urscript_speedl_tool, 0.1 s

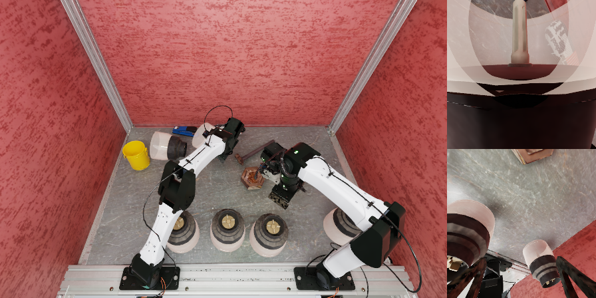R 238 692 354, 22 97 11, 65 -22 73, 94. L 11 785 625, -4 85 52, 56 -41 72, 77. Camera 882, 1 78 62, 100 -1 0

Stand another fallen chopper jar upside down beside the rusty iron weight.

speedl(in_tool([0.000, 0.000, 0.000, 0.00, 0.00, 0.00]), a=5) # right
rq_move(1) # right
speedl(in_tool([0.010, 0.009, -0.086, 0.00, -0.32, -0.16]), a=5) # left
rq_move(98) # left
